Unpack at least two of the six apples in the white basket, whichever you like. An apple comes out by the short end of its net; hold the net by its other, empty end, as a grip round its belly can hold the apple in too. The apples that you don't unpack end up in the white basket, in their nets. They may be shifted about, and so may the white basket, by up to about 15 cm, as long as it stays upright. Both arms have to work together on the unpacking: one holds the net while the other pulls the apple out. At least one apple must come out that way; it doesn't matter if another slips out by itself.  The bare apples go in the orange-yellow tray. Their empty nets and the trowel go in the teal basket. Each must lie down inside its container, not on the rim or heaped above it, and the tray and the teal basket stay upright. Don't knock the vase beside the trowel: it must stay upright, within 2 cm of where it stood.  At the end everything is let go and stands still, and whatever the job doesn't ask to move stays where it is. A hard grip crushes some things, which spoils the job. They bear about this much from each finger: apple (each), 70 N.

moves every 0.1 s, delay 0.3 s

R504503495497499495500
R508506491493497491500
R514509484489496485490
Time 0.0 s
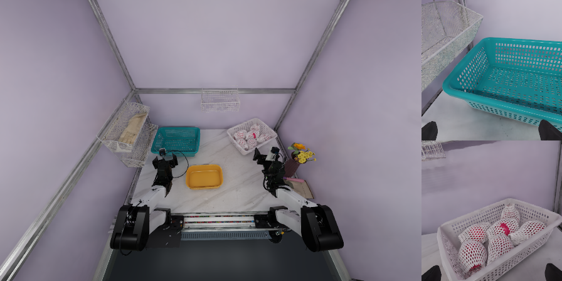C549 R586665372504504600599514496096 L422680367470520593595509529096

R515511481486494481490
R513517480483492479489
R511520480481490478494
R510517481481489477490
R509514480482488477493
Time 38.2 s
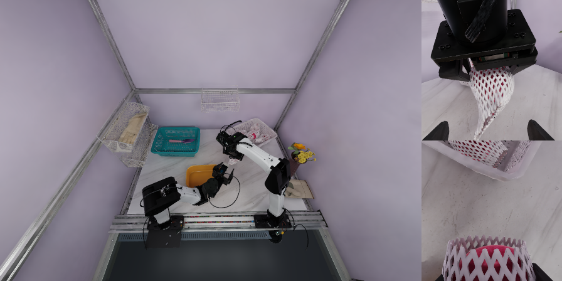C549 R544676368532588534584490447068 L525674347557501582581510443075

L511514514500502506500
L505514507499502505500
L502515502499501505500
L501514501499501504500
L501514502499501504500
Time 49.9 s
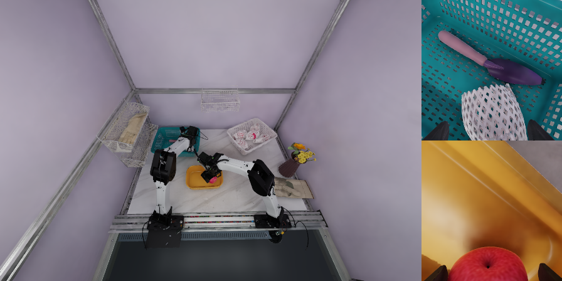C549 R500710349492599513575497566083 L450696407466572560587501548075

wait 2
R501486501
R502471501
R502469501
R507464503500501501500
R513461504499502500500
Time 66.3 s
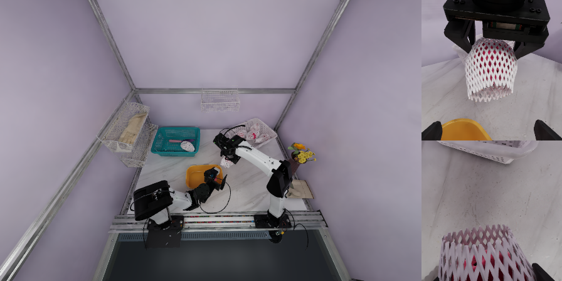C549 R536677365522590539576509436070 L514682342557506582582503442088

R500502499 L521498523502501498500
R500503499 L520499524
R500502499 L514499517
R500502499 L509500509
L505502503
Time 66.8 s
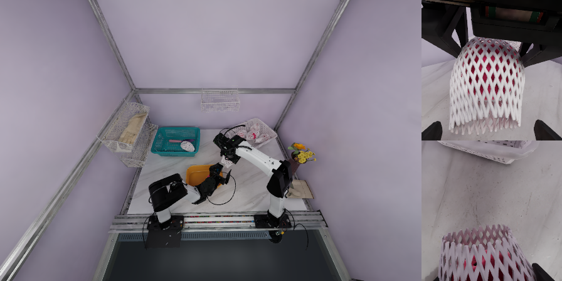C549 R536676365522590539576509436070 L521685351557505582582502443088

L504502503
L504502503
L504502503
L503502503500501501493
L502501503500500500493
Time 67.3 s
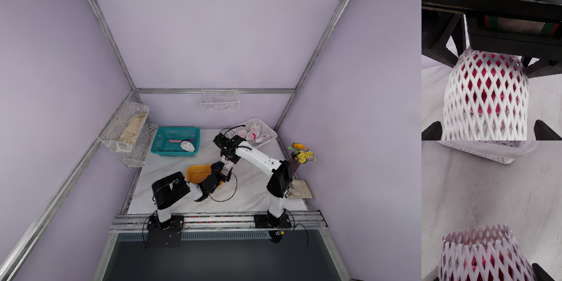C549 R536677365522590539576509436070 L523684354557504582582501443088

L500500502500500500486
L500500501500500500486
L500500500500500500486
L500500500500500500486
L500500500500500500486
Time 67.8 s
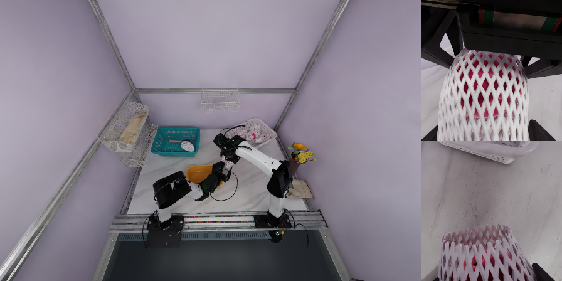C549 R536677365522590539576509436070 L524685355558505581581502442073

L500500500500500500486
L501500499500500500486
L501500499500500500486
L501500499500500500486
L501499499500500499486
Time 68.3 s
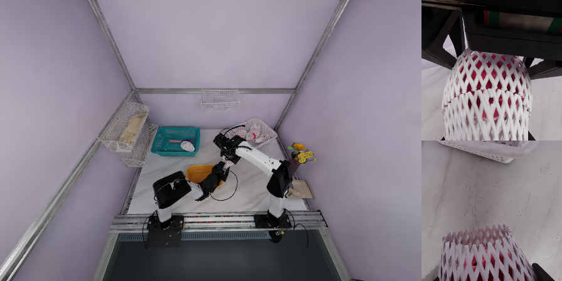C549 R536677365522590538576508436070 L524685355558505582582502442048

L500500500500500499486
L500500500500500499486
L501499499500501499486
L501499499500501499493
L501499499499501499493
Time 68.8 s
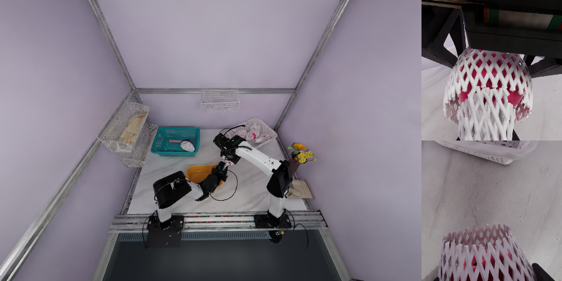C549 R536677365523589539576508436070 L524685355557505582582503443029

R505498510 L501500499499501499493
R513496521
R518494530
R523491540
R521492537503500497490
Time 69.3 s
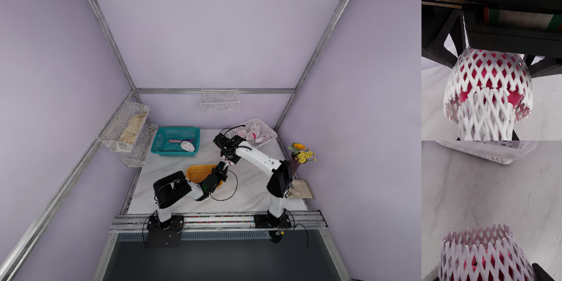C549 R536677365522590538577508436070 L524685355557505582582503443029

R525493540505501495490 L499502498
R526493540506502494490 L499502498
R526491541507502494490 L499503498
R524491538508503494490 L499503498
R522491534508503495490 L499503498
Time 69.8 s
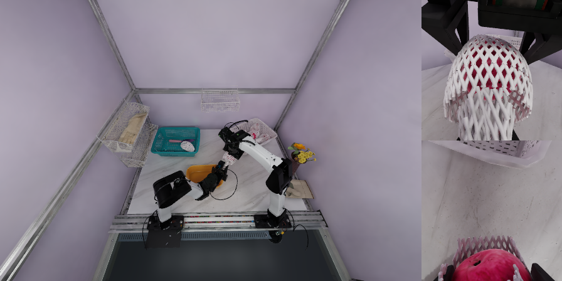C549 R539676370516593532578508438070 L524684356558504582582501442029

R520492531508502495490 L498503498
R519491530507502495490 L498503498
R519491530507503495490 L498503499
R517491529507503495490 L497503499
R516493526507502495490 L498503499
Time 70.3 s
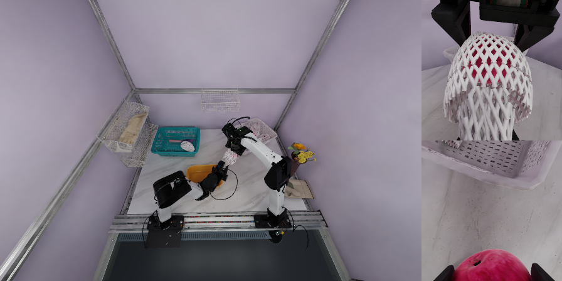C549 R544675377517593532578507438070 L524684355558503581581501442029

R516493524506502495490 L498503499
R515493523506502496490
R512493520506502496490
R506495514505501497490
R505496511504501497490 L500498502
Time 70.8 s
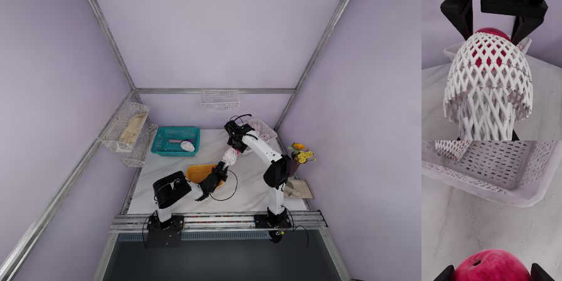C549 R547674382518592534578507437070 L524685355558504581581501442029

R505497511504501497490 L500496502
R505497511504501497490 L500495502
R504498510503500497490 L501495501
R503499507502500497490 L501495501
R503500504 L501495501
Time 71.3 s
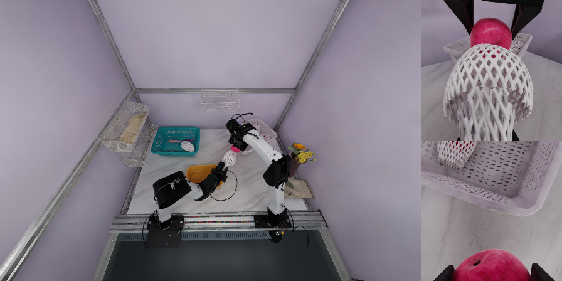C549 R549673384519591536577509437070 L524686355558506581581502442029

R502500501 L501495501
R502500500 L501496501
L501496501
L501496501
L501496500
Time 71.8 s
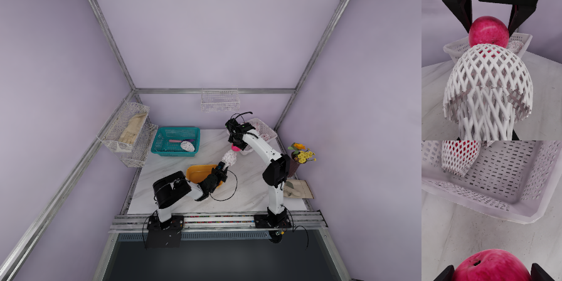C549 R549673386522590538577508437070 L524686355558506581581502442029

L501497500
L501497500
L501498501
hold
hold
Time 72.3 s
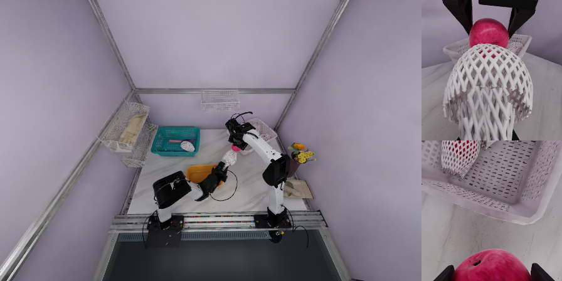C549 R550672386522590538577508437070 L524685355558505581581502442029

hold
hold
L488496505497497501490
L476492510494494501490
L465489514491491502490
L458495516487489503490
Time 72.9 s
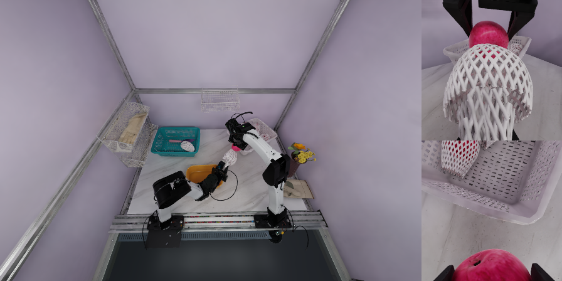C549 R550672386522590538577508437070 L524684355558505581581502442029

L457506515484489506490
L457513515482489507490
L458514515481489507490
L460511515481489506490
L461509515482490505490
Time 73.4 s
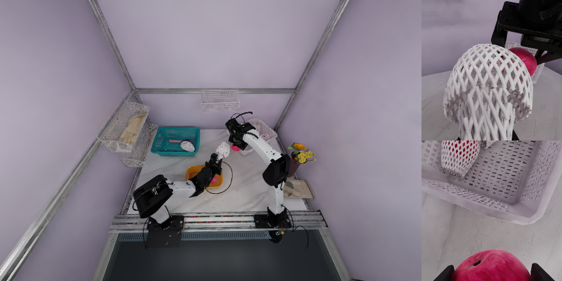C549 R550672386522590538577508437070 L512673360549507587587496451029

L461510514482490505490
R489502494499495500490 L460512514481491505490
R479504488499490500490 L461512513481491505490
R469506482498485499490 L461512513482491504490
R461503478499482500490 L462512513482491503490
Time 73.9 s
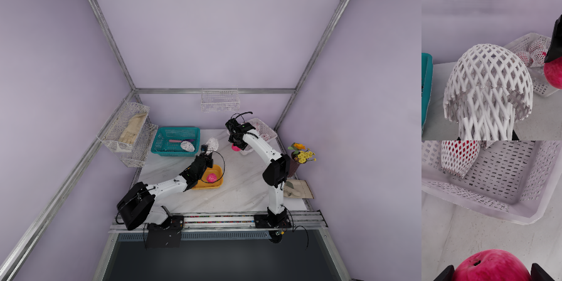C549 R550673386522590538577508437070 L495669368535522591594492466029

R456497477500480501490 L462513513482491503490
R457494478500480502490 L463512514483491503490
R459493478500480502490 L464513514483491502490
R460495477500480502490 L464517515483491502490
R460496476499480501490 L464521516482491503490
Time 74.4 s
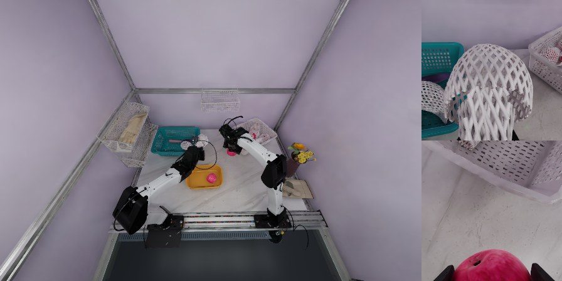C549 R539678380519591537587502451070 L480666375523536590597490480029

R460496475499480501490 L465522516482491503490
R459496476499480501490 L466521516482491502490
R459498477499480501490 L465520516483491502490
R458500477499479501490 L465520516483491501490
R458502478498479501490 L464520515483490501490
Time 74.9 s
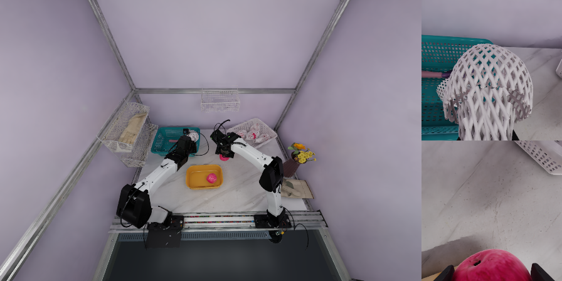C549 R525680373511592538596500473070 L465665384511548587599490493029

R457504478498479501490 L465520515483490501490
R456506478497480500490 L465520514483490501490
R454507478497480500490 L465520514483490501490
R454507478497479500490 L464521513483490501490
R457508476496479499490 L464521513482490501490
